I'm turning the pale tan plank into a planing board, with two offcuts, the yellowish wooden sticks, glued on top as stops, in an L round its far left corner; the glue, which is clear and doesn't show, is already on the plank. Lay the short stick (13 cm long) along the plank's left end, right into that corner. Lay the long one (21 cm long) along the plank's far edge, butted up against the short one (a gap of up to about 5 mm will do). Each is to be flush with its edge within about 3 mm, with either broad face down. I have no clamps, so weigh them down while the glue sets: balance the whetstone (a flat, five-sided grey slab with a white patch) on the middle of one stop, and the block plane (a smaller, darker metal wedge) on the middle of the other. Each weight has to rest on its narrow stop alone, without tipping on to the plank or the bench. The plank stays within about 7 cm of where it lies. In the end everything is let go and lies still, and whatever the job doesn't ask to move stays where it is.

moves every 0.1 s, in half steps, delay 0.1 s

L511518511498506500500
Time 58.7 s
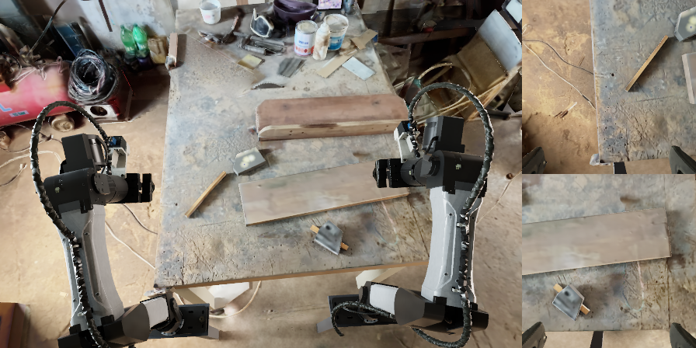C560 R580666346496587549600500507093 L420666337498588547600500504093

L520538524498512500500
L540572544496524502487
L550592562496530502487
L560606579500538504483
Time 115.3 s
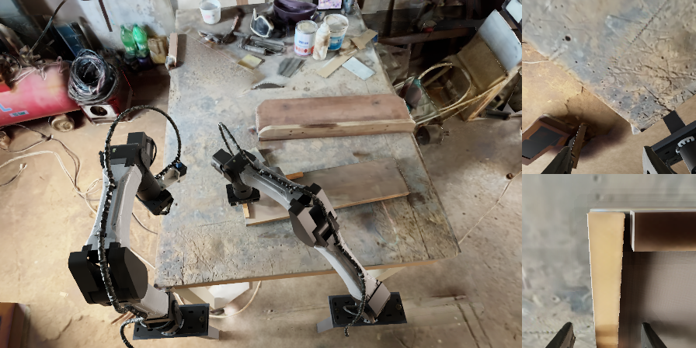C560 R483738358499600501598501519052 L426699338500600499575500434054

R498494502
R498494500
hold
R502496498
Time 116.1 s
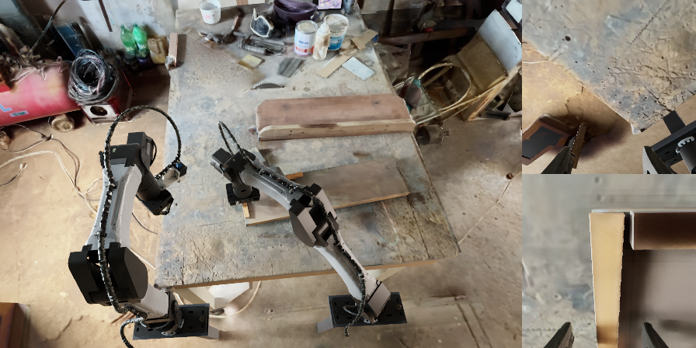C560 R483736359499600502598501519053 L426699338500600499575500434054

R504444498 L532514537505506493500
R507422493502500502500 L561526573509510487508
R513404491502502504500 L586534598512514483508
R559402482498514498500 L602538621516516478511
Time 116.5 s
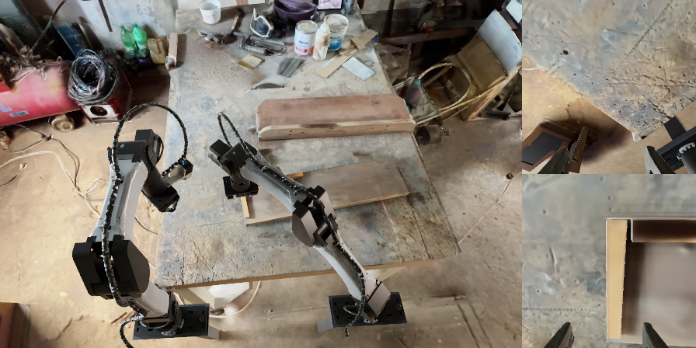C560 R481726360496600504598503519053 L431701343503600499572498431059

R598390479493524495500 L609542630520516476507
R646404474493538495500 L611540634522516474509
R670418474496546498500 L613540634522516474506
R676436471500550502500 L615538636522516474510
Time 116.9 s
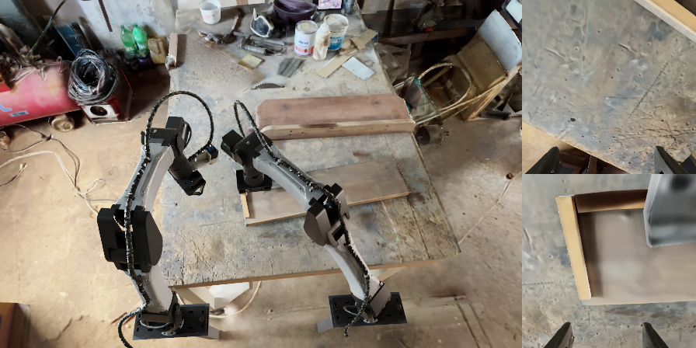C560 R497715357501600499600499508053 L448709362513599505564496423072

R659446481507550507500 L617538636524518474507
R649456486511550507500 L617538634524518474509
R647460486509548507500 L617540632524518474506
R651462484509548505500 L615540630522518474509
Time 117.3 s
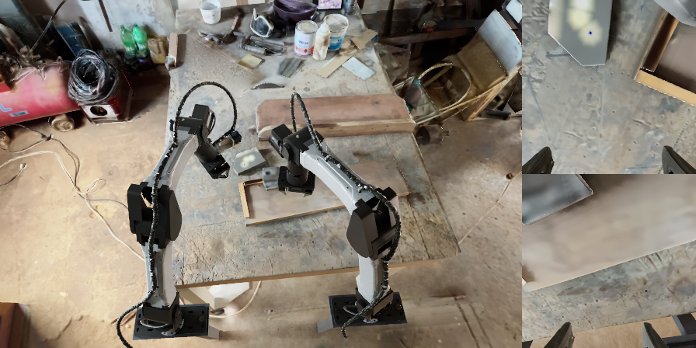C560 R526708352502600496598498482053 L465716383524596513555497416084

R655462481508548503500 L614540626522520476507
R656464475506546501500 L589554594516516480505
R656466471504544502500 L563570554509512485500
R650470468502540500500 L532572517501508492500
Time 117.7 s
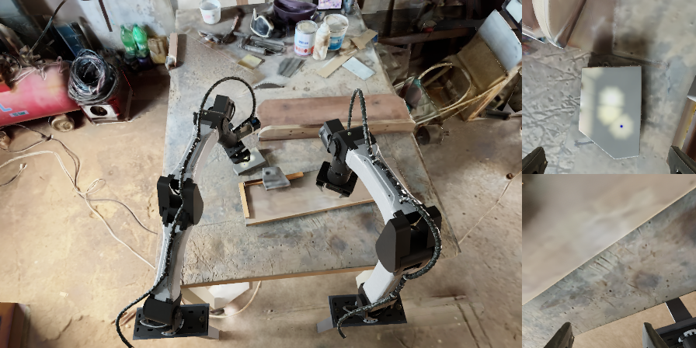C560 R553703351499600498589500454053 L481724403535591522548502412092

R641472465500536500500 L517562512503506494500
R603482466500524498500 L511542511504504496500
R571490469500516498500 L509522511506504495500
R532494475 L509504513508504495500
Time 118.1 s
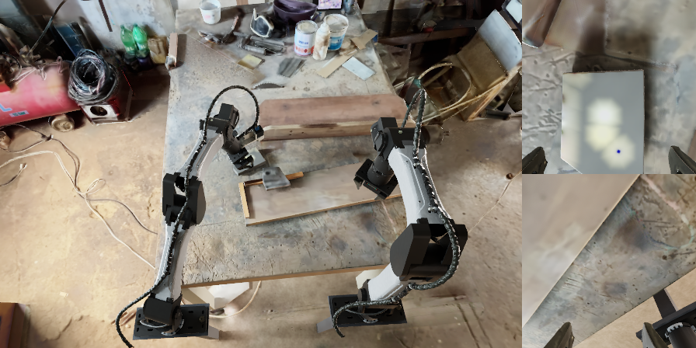C560 R576700348499600499576500435053 L483733403537591519547500412092

R512494481 L509506509506504495500
R504492484 L507506505
R503492486 L506506503
R503492486 L506506501
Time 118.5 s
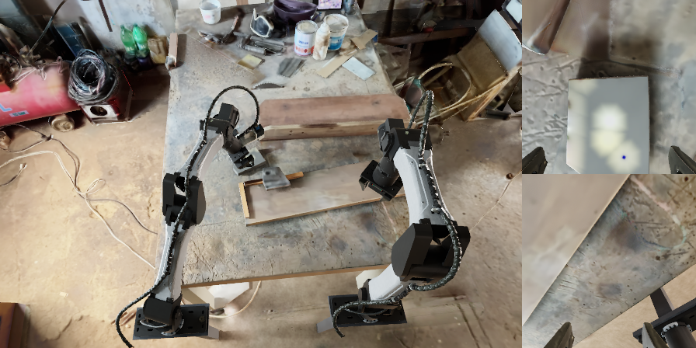C560 R578700348499600498575500434053 L484733404538590521546502411092

R503494486 L504506500
R503494488
R503496492
L500494502
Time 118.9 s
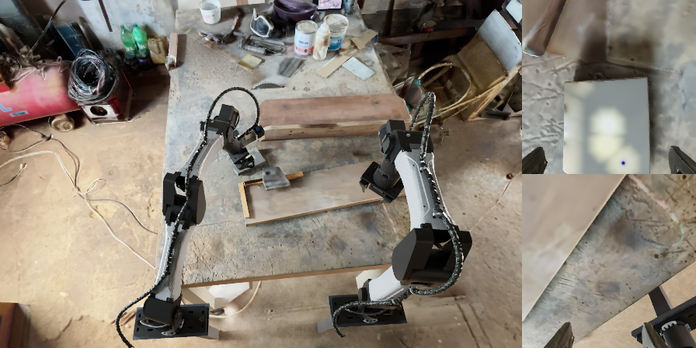C560 R578699346499600499576500435053 L484734404539590521545501411092

L500496502
L500496500
L500496500
L500496500
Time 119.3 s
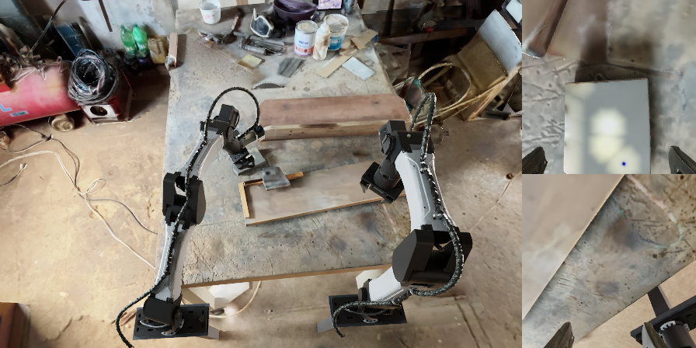C560 R578699346500600499576500435053 L484734405539590521545501411092

L500496500
L500496500
hold
L500508500
L500520500
L500528500498500500500
L500532500
L500530504
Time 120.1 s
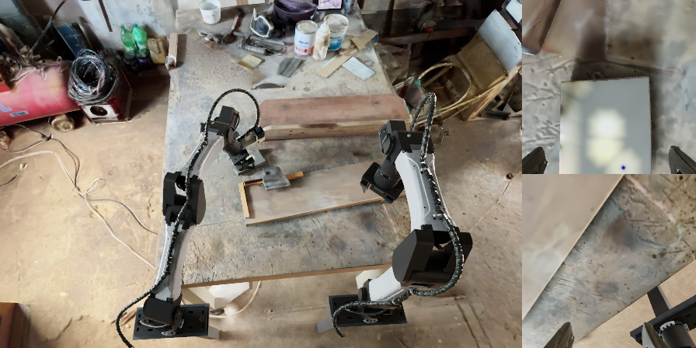C560 R578699346500600499576500435053 L484736404539590521545501411092

L500538502
L500542498
L500544496
L500536498
